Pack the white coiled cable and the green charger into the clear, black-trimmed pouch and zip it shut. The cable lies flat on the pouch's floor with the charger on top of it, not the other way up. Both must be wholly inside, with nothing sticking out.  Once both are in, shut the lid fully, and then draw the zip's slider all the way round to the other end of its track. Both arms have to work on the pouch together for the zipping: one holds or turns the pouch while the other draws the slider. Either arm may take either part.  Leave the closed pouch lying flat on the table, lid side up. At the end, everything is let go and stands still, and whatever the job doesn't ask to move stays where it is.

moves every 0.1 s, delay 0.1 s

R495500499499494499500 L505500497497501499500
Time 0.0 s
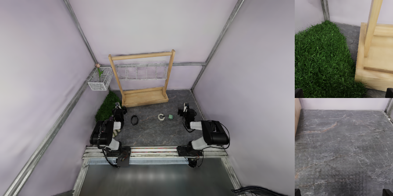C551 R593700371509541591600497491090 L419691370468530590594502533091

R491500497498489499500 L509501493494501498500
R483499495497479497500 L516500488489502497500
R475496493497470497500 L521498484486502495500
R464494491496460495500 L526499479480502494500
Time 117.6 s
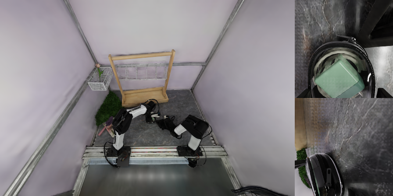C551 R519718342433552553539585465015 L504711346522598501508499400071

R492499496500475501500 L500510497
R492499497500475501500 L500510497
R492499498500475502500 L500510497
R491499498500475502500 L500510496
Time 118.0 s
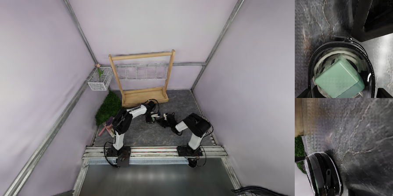C551 R520718343425553540546585472015 L504711346522598501508499400071

R490500497500474502500 L501510496
R490500497500474503500 L501510496
R491500496500474503500 L500510497
R491500496499474503500 L500510497
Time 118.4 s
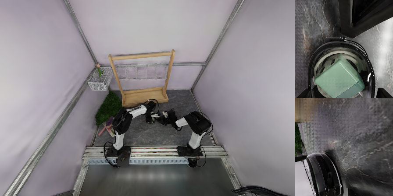C551 R520718346419553526550585481015 L504711346522598501508499400071

R491500495499474503500 L500510497
R491500495499474503500 L500510497
R492500495498474504500 L500510497
R492500494498475504500 L500510497
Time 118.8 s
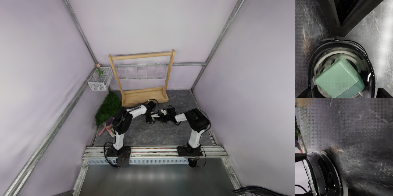C551 R520718348417554512553584491015 L504711346522598501508499400071

R492500493497475504500 L501510496
R492500492497475504500 L500510496
R493500492497476505500 L500510497
R493500491496476505500 L500510497
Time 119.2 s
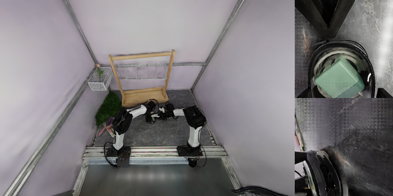C551 R519718351417555493555583504015 L504711346522598501508499400071

R494500489495477505500 L500510497
R494500489495477505500 L501510496
R494499489494477505500 L500510496
R494499489494478505500 L500510496
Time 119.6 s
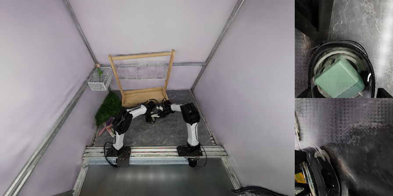C551 R518718353420556476553583517015 L504711346522598501508499400071

R494499488493479504500 L500510497
R495499487493479504500 L500510496
R496499488492480503500 L500510496
R495499489493481502500 L500510497
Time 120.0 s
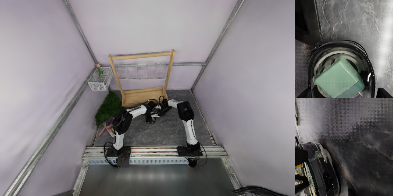C551 R517718356426554461547584527015 L504711346522598501508499400071

R495499487492482501500 L500510497
R492499488492487500500 L500510497
R490500489492492500500 L501510496
R489501490491496500500 L501510496
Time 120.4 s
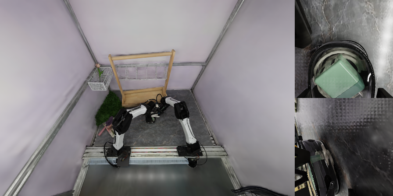C551 R516717356432554451542584533015 L504711346522598501508499400071

R487502494492498500500 L500510496
R485503496493499500500 L500510497
R484504496493500500500 L500510497
R485503495493500500500 L500510497
